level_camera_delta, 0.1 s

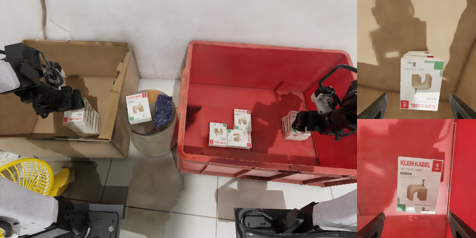R 445 612 258, 3 97 24, 99 0 -11, 84. L -359 553 304, -3 97 25, 99 -1 17, 83. Camera 730, 0 90 43, 100 0 0

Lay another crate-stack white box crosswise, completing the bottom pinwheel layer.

R499501500500501500501 L500500500500500500501
